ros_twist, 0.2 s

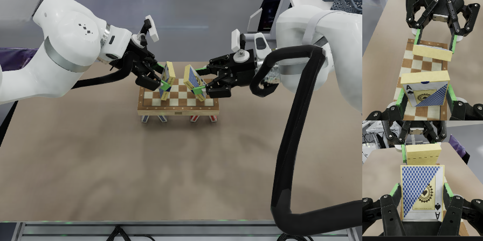R 533 -51 187, 8 93 -36, 99 -11 -6, 65. L 539 37 190, 4 -71 -70, -98 -17 11, 65. Camera 23 -5 778, 54 0 -84, -1 -100 0

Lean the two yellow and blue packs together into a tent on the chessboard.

right_twist: {linear: {x: 0.013, y: 0.034, z: 0.012}, angular: {x: 0.44, y: -0.14, z: 0.13}}
right_gripper: {position: 0.024}
left_twist: {linear: {x: 0.006, y: -0.009, z: -0.002}, angular: {x: -0.11, y: -0.32, z: -0.39}}
left_gripper: {position: 0.024}
